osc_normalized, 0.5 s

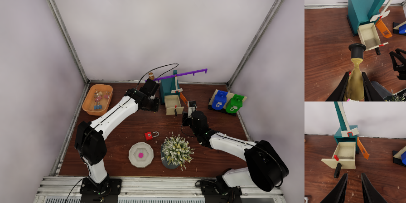R 372 -153 133, 89 13 -43, 14 -99 -2, 29. L 363 47 202, 46 -27 -85, -25 -95 17, 28. Camera -147 63 894, 62 -1 -79, 0 -100 2

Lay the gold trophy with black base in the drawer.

[0.000, 0.000, 0.000, 0.000, 0.000, 0.000, 0.36, 0.106, -0.292, -0.068, -0.260, 0.003, 0.190, 0.51]
